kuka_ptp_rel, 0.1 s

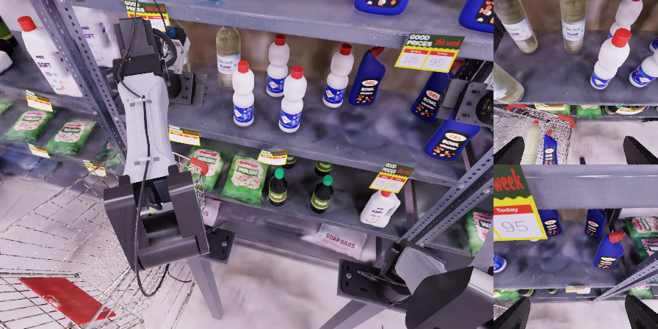R joints -18 51 64 -47 -14 -10, 274 -274 314, 85 -1 -53, -1 -100 0, 92. L joints 30 51 54 -48 23 20, 257 303 245, 77 -1 -64, 1 -100 2, 92. Camera -249 22 672, 60 16 -79, 26 -97 0

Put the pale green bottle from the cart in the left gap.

L: PTP_REL {A1 2.03, A2 1.30, A3 -1.51, A4 0.45, A5 1.22, A6 2.67}
